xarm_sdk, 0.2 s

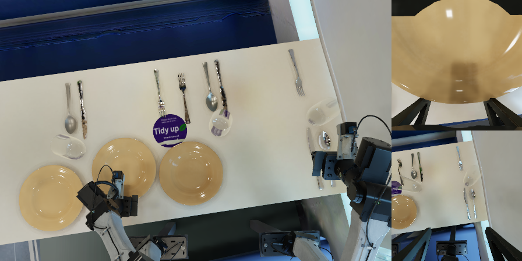R 274 -278 306, 46 -2 -89, -2 -100 0, 92. L 159 354 15, 13 -2 -99, -7 -100 1, 92. Camera 188 97 1196, 18 -1 -98, -3 -100 0
right.set_servo_cartesian([273.6, -277.9, 306.2, 179.7, -27.4, -1.3])
right.set_gripper_position(850)
left.set_servo_cartesian([158.8, 353.5, 14.5, 179.2, -7.4, -3.9])
left.set_gripper_position(846)

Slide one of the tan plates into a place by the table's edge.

right.set_servo_cartesian([273.6, -277.8, 306.3, 179.7, -27.4, -1.3])
left.set_servo_cartesian([218.2, 358.0, 20.4, 179.8, -9.3, -6.5])
left.set_gripper_position(850)
